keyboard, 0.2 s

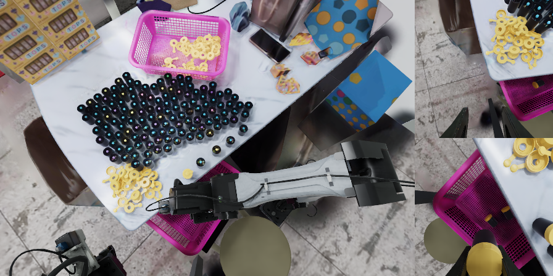R -33 690 19, -30 95 -7, -16 2 99, 31. L -242 590 -97, -25 87 41, 85 -1 53, 40. Camera 762, 1 95 31, 100 -1 0

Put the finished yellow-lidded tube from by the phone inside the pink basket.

R> a18 f44 s25 q6 l1 x11 L> x1
